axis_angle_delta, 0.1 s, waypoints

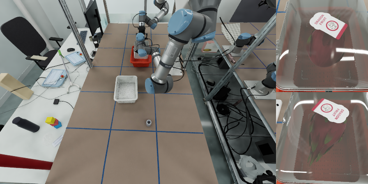R 352 -263 189, 2 45 -89, 100 -3 1, 70. L 356 -10 192, -1 -44 -90, -100 2 0, 1. Camera 337 1120 1022, 3 -58 -81, -100 -3 -2

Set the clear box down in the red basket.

right position: -0.1 0.2 -3.1; rotation: 0.65 -0.10 0.75 0.7; gripper: 7.0
left position: 0.0 -0.3 -3.2; rotation: -0.91 0.37 0.20 0.5; gripper: 0.0
